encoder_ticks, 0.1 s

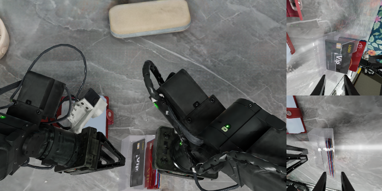R joints 39 101 78 -53 -12 50, 273 -48 99, 3 30 -95, -18 -94 -30, 26. L joints -23 109 64 -31 49 -22, 287 48 59, -15 -75 -64, -5 -64 77, 32. Camera 156 1 752, 34 -2 -94, -6 -100 0
2487,3199,2933,1442,1911,2618,26,1790,3287,2775,1696,2602,1796,32

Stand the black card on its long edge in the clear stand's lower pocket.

2468,3151,2889,1478,1889,2608,26,1781,3284,2775,1722,2591,1786,32
